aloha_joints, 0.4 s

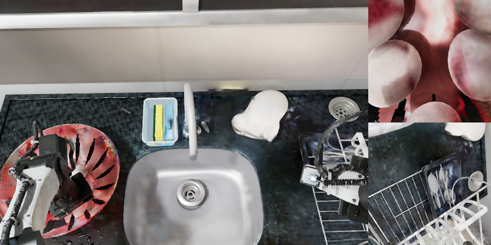R joints -14 77 98 -83 -5 -87, 276 -283 312, 47 -3 -88, 85 -26 46, 56. L joints 12 107 72 -56 0 -23, 325 296 47, 0 -1 -100, 57 -82 0, 47. Camera 77 19 912, 49 0 -87, -2 -100 -1
[0.210, 1.868, 1.265, -0.976, 0.008, -0.397, 0.50, -0.243, 1.350, 1.713, -1.455, -0.090, -1.525, 0.59]

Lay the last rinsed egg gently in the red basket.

[0.206, 1.909, 1.257, -0.927, 0.005, -0.400, 0.45, -0.243, 1.350, 1.713, -1.455, -0.090, -1.525, 0.60]
